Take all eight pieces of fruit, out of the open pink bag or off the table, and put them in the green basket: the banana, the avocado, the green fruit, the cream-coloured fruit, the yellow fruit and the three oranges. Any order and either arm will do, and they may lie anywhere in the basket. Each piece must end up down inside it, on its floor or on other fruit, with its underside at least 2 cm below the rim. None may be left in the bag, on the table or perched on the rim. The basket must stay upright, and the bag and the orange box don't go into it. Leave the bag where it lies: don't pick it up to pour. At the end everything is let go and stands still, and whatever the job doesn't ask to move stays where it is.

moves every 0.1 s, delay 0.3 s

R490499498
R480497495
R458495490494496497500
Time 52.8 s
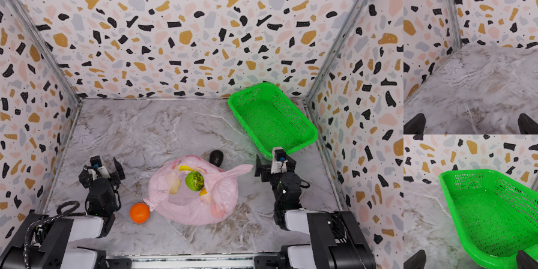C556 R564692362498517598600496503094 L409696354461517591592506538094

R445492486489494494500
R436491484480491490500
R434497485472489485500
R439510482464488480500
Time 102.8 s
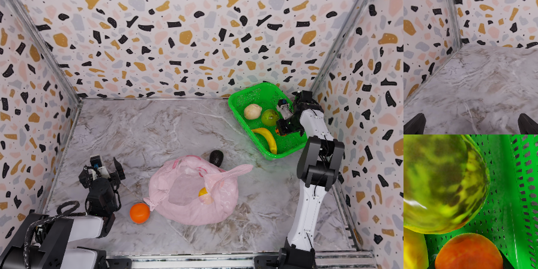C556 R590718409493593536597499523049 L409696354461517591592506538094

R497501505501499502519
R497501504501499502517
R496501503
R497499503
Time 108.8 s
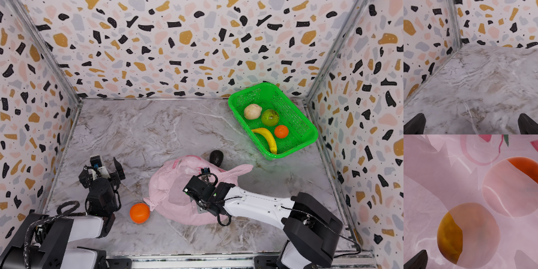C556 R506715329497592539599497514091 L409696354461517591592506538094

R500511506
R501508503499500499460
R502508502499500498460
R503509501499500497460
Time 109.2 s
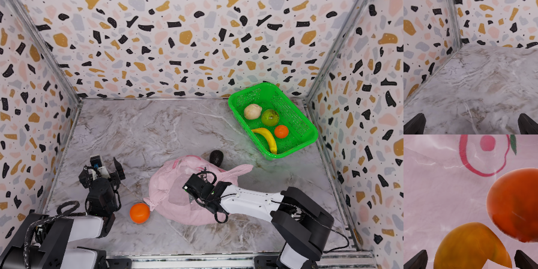C556 R504719333495591541599500512091 L409696354461517591592506538094

R503509501498500497460
R503507501499500498460
R503505501499500498460
R503505500
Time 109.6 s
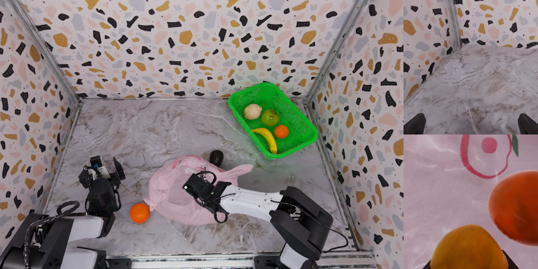C556 R504719333495591541599500512056 L409696354461517591592506538094

R503505500
R503505499
R503505499
R503505499
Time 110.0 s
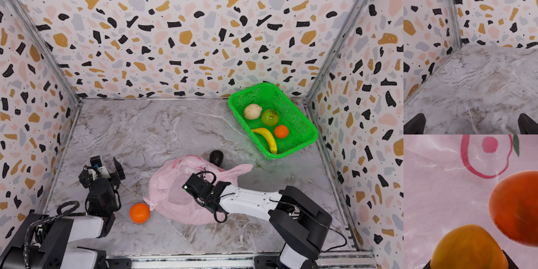C556 R504720334495591542599500512056 L409696354461517591592506538094

R503505499
R503505499
R504505499
R504492500
R505480502
R508457505
R507437509501499500490
R509417515503498502490
R514410518504497502490
R526418526504497501490
R535429530503496499490
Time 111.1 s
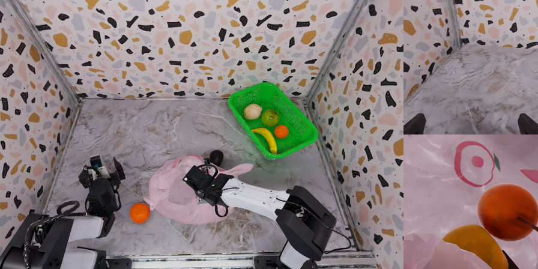C556 R506710337497591541599498511056 L409696354461517591592506538094

R543447538503495499490
R545458545504493500490
R545471551505491501490
R541478555506490502490
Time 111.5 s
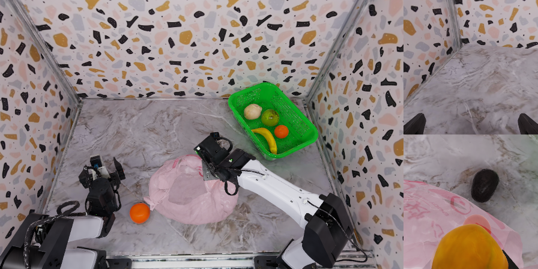C556 R514686350496588547600500509056 L409696354461517591592506538094

R536488560508489503490
R532494565510488504490
R531498568512488505490
R530496572514488506490
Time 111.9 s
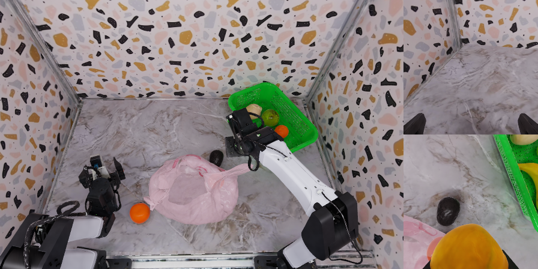C556 R533680367498587549600498508056 L409696354461517591592506538094

R529496574515489506490
R528497575516489506490
R528500575516489505490
R528502574516490505490
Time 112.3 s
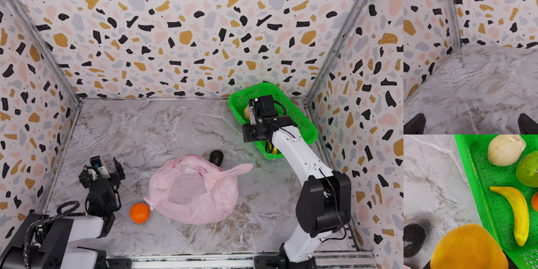C556 R549687386496586552599498511056 L409696354461517591592506538094

R528505574515490504490
R528507573515491504490
R525508569514491504490
R523510563513492504490
